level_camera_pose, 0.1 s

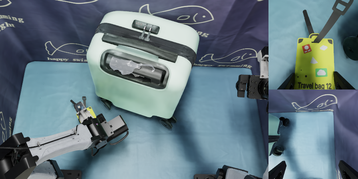R 373 762 341, 0 89 46, 100 3 -5, 95. L -168 993 285, -30 81 50, 84 -2 54, 65. Camera 1061, 0 92 40, 100 0 0
R593690335500589546600503495095 L458748321470581550584498554065

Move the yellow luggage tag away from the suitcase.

R591689334494585553599513489089 L447749321471581550586500550061
